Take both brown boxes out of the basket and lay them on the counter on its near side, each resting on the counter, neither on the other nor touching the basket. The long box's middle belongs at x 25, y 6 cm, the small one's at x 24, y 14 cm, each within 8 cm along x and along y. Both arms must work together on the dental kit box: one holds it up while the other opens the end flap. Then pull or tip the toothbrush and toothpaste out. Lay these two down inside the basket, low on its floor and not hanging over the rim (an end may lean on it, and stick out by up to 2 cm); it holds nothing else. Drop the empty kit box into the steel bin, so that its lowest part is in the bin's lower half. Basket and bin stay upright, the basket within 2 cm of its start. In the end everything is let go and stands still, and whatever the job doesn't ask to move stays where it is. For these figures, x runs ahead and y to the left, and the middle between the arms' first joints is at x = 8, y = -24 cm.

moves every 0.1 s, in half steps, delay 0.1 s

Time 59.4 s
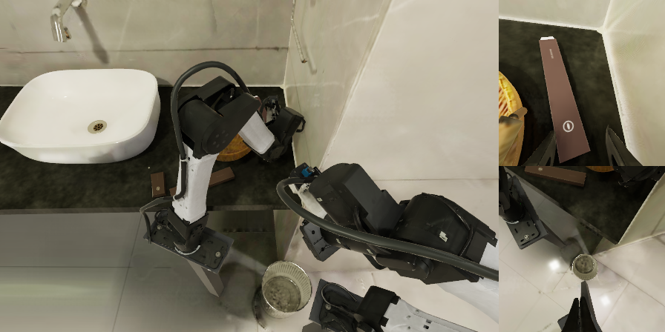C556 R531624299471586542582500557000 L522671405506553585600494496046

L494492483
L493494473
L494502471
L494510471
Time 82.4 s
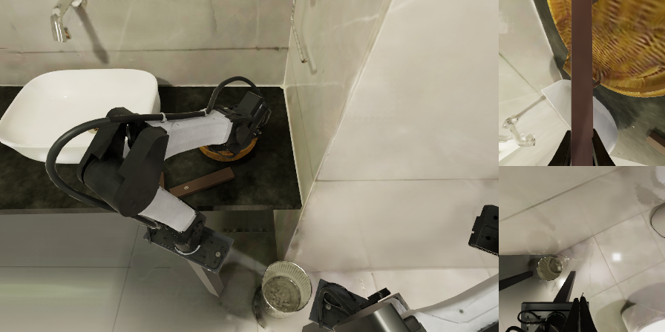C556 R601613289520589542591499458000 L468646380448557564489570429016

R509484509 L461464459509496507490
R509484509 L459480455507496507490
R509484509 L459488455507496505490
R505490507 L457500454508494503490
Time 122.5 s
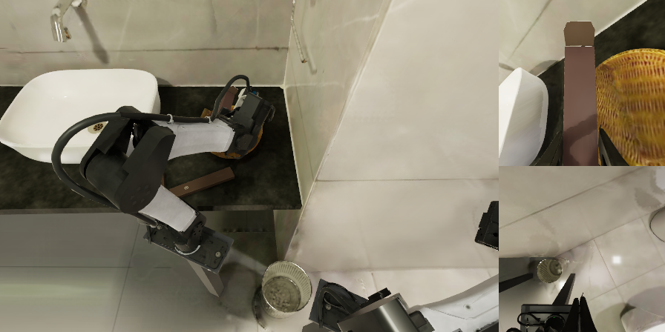C556 R602611290520588543591500459000 L478649388453551572565575490032

L491498495491456523490
L509514505486472498490
L523528511480482483490
L531530514474488463490
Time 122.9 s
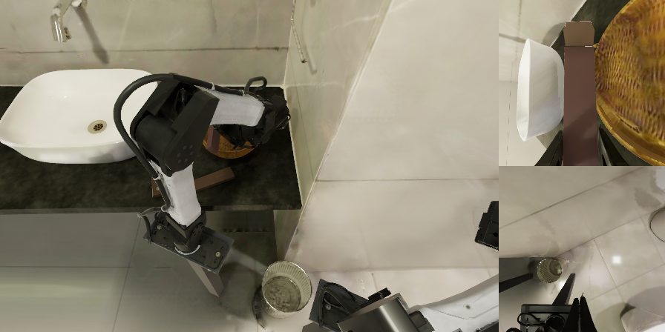C556 R602611290520588543591500459000 L477652386436554555557581487032

L533530514470488450490
L533526512469488444490
L537526511467492443490
L533522508466494449490
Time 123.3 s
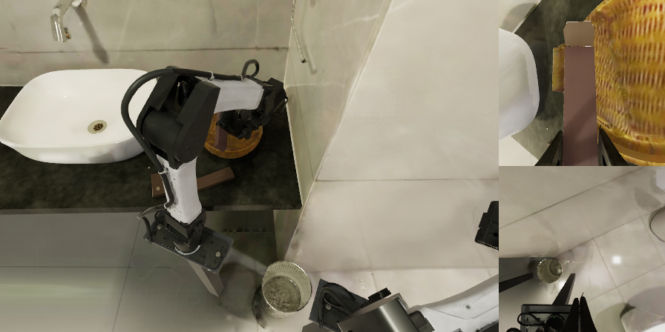C556 R602611290520588543591500459000 L481656388448575541577562484032

L531516508465494455490
L527506511468496464490
L524500515471496470490
L518498516473496474490
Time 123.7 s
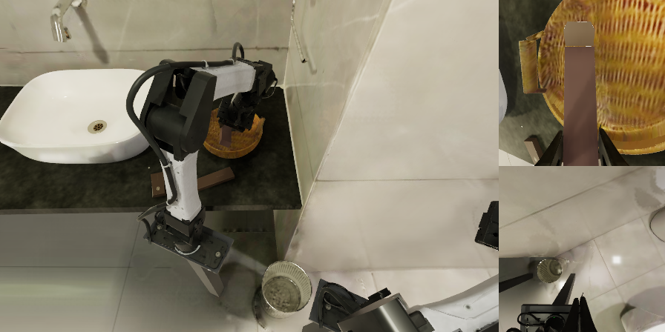C556 R602611290520588543591500459000 L484657390466592520591537481032

L516496516475496475490
L516494518475496475490
L516492518475496477490
L516494516480498479490
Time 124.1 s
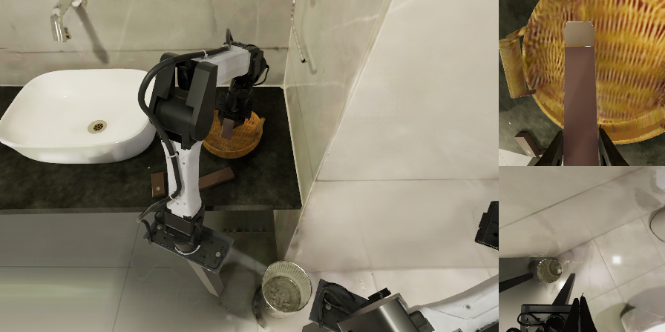C556 R602611290520588543591500459000 L485656393477597504596523482032

L515496512484498482490
L511496505489502489490
L509496505495504493490
L506498503
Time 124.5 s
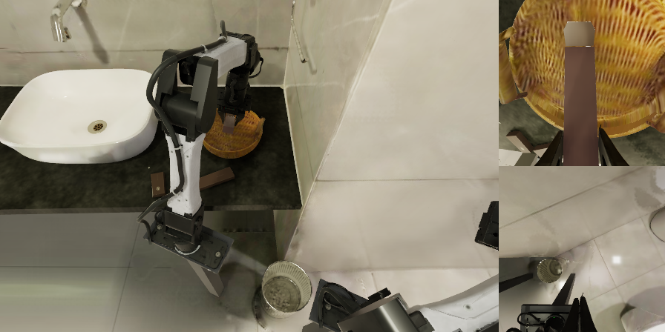C556 R602611290520588543591500459000 L486656394484599497597515483032

L502496502
L500496502
L500496504
L500498504
